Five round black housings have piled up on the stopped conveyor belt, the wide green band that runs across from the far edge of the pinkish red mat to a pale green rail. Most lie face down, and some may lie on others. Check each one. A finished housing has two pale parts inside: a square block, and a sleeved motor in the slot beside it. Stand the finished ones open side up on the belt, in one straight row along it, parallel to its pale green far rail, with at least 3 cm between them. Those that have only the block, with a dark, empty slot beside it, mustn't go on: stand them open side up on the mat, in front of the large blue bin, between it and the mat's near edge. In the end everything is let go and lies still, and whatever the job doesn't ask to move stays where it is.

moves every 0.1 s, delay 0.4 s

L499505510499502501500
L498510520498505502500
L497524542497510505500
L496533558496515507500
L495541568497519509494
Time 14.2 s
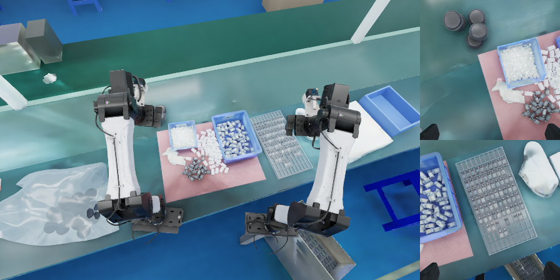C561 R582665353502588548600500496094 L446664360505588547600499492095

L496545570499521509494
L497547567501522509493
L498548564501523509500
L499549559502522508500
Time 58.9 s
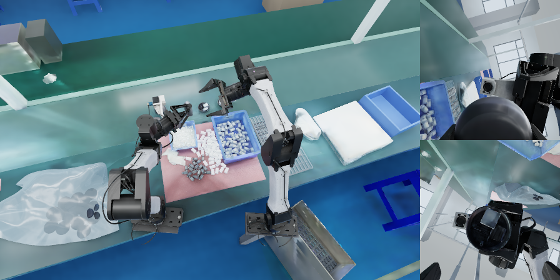C561 R495669381411545491530543415092 L483675380575497566515404478060

R478511504500503500500
R483509505501503500500
R487506504501503500500
R489504502
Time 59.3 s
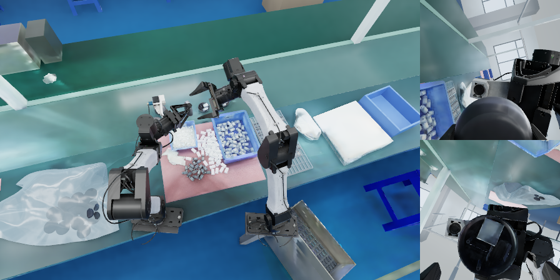C561 R486672379411545489532542415092 L483674380575496566515404478060

R492502501
R494501500
R495501500
R496501499
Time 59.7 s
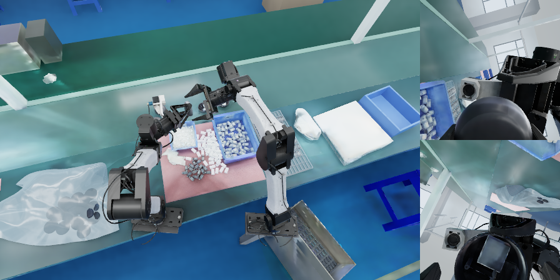C561 R481675380411545490531542415092 L483675380575497566515404478060

R496501499
R496501498
R496501499
R497502499
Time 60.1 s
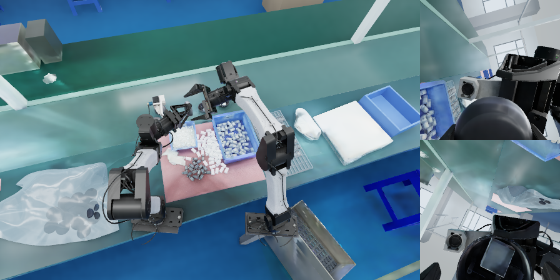C561 R481675380411545491530543415092 L483675380575497566515404478060

hold
hold
hold
hold
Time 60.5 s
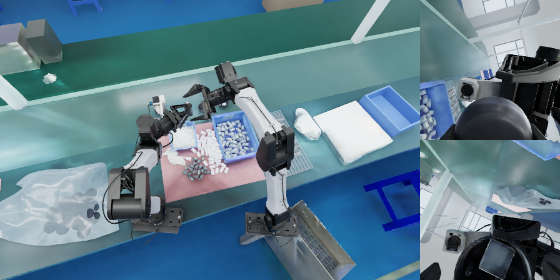C561 R480675380411545492530543415092 L483675380575497566515404478060

hold
R501500500500500500460
R501500500500500500460
R500500500500500500477
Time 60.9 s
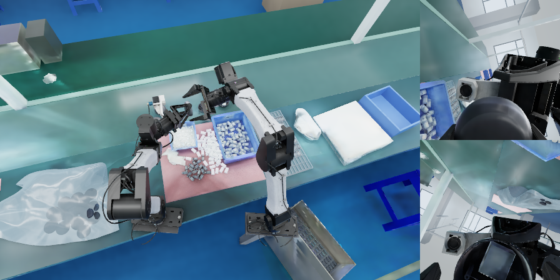C561 R479676380411545492529543414092 L483675380575497566515404478060

R501499500500500500491
R500499500500500500491
R500499500500500500491
L499500499500500500520
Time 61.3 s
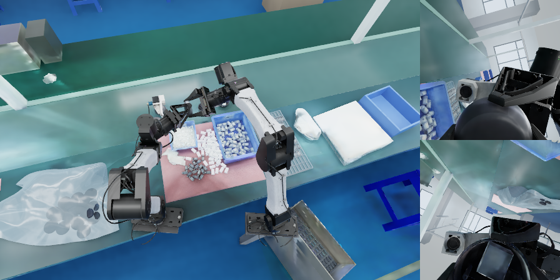C561 R479676380411545492529542414060 L483675380575497567515404478060

R501499500 L499500499500500500520
L499500499500500500515
L498500499
R511500504 L488500499500499500500
